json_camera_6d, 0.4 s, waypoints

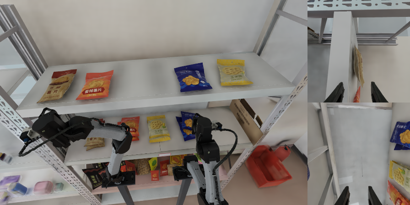R 238 81 879, 9 -49 87, 1 87 49, 31. L -459 49 691, -64 -49 60, -7 -74 -67, 45. Camera 1068, -3 -72 -69
{"right": {"position": [0.238, 0.081, 0.879], "rotation": [0.996, 0.036, -0.080, 0.008, 0.870, 0.493], "gripper": 0.031}, "left": {"position": [-0.459, 0.049, 0.691], "rotation": [-0.766, 0.471, -0.437, -0.068, -0.736, -0.674], "gripper": 0.045}}

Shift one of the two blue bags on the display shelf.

{"right": {"position": [0.238, 0.110, 1.035], "rotation": [0.977, 0.136, -0.167, -0.042, 0.881, 0.471], "gripper": 0.030}, "left": {"position": [-0.459, 0.049, 0.692], "rotation": [-0.766, 0.471, -0.437, -0.068, -0.736, -0.674], "gripper": 0.045}}
